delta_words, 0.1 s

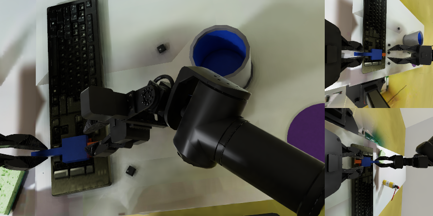R -331 773 189, -81 58 -8, -10 -1 99, 30. L -452 808 172, 61 79 7, 11 0 -99, 15. Camera 849, -21 93 30, 98 22 0

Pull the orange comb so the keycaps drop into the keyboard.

R right 0 tipaway 0 open 1 L down 2 close 15
